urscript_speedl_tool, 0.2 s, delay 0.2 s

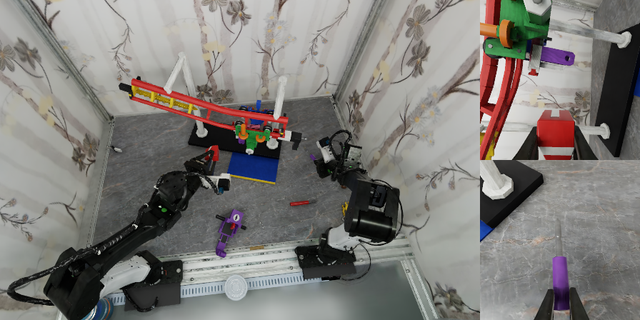R 303 896 514, -31 69 66, 91 0 42, 15. L -107 700 422, 50 11 86, 9 98 -18, 32. Camera 961, -2 86 51, 100 2 0

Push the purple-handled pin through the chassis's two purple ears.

speedl(in_tool([0.000, 0.000, 0.000, 0.00, 0.00, 0.00]), a=5) # right
rq_move(252) # right
speedl(in_tool([0.012, -0.018, 0.049, 0.08, 0.16, 0.16]), a=5) # left
rq_move(212) # left
